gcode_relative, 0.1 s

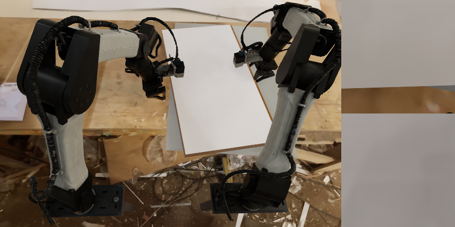R 445 -334 19, -7 19 -98, 99 12 -5, 75. L 371 18 26, 2 -39 -92, -99 -12 3, 76. Camera -41 4 618, 46 -3 -89, -2 -100 2

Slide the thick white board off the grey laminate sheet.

T1 G91 G1 X-1.6 Y1.3 Z-0.3 A0.2 B0.1 C-0.2 S76.0
T2 G91 G1 X1.8 Y5.1 Z0.2 A-0.1 B-0.4 C-0.1 S76.5
